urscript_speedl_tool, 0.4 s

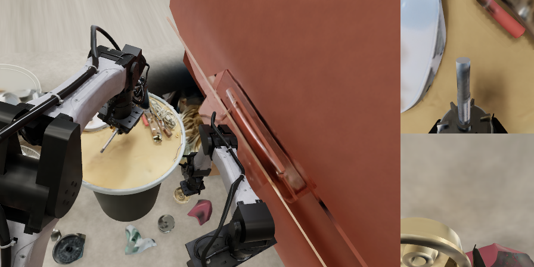R 184 1074 410, 2 100 -4, 93 0 37, 12. L -104 571 393, -6 99 12, 92 10 -38, 41. Camera 1136, 18 80 57, 98 -22 0

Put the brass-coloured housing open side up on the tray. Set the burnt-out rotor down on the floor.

speedl(in_tool([0.002, 0.000, 0.001, -0.01, 0.01, 0.00]), a=5) # right
rq_move(255) # right
speedl(in_tool([-0.003, 0.000, 0.001, -0.01, -0.02, 0.00]), a=5) # left
rq_move(255) # left
